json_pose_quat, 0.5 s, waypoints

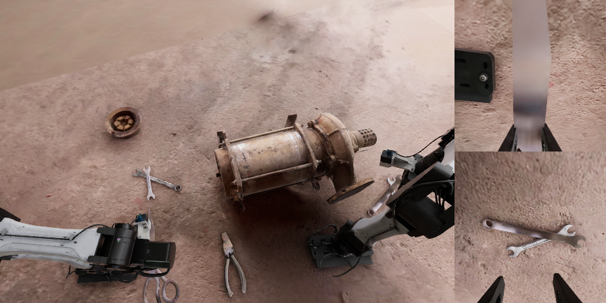R 160 -589 137, 0 1 -100, 79 -62 -1, 52. L -18 220 98, 0 2 -100, 13 -99 -2, 26. Camera -109 -7 864, 50 -2 -86, -6 -100 -1
{"right": {"position": [0.160, -0.589, 0.137], "rotation": [0.007, -0.899, -0.438, -0.001], "gripper": 0.052}, "left": {"position": [-0.018, 0.220, 0.098], "rotation": [0.008, -0.998, -0.065, -0.001], "gripper": 0.026}}

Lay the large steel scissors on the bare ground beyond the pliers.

{"right": {"position": [0.165, -0.603, 0.097], "rotation": [-0.001, -0.969, -0.247, 0.002], "gripper": 0.053}, "left": {"position": [-0.036, 0.216, 0.051], "rotation": [0.005, -1.000, 0.005, -0.004], "gripper": 0.000}}
